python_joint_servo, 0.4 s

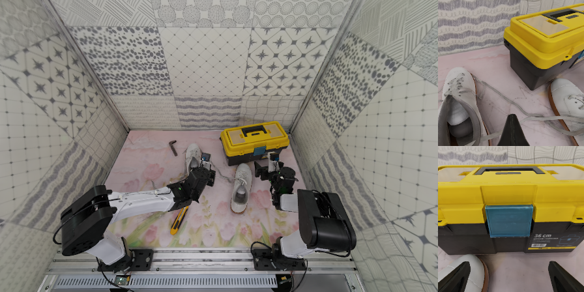R joints -7 91 22 53 -18 -4, 398 -301 122, 94 20 -26, 20 -98 -2, 91. L joints -55 98 55 15 -34 -15, 345 -21 164, 87 -28 -41, -31 -95 0, 0. Camera -43 -61 800, 63 -1 -78, 0 -100 1
right.servo_j([-0.119, 1.584, 0.385, 0.932, -0.319, -0.073])
right.gripper.move(0.091)
left.servo_j([-0.961, 1.718, 0.964, 0.261, -0.593, -0.268])
left.gripper.move(0.000)

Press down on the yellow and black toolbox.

right.servo_j([-0.118, 1.584, 0.380, 0.956, -0.323, -0.080])
left.servo_j([-0.944, 1.866, 1.092, 0.350, -0.577, -0.221])
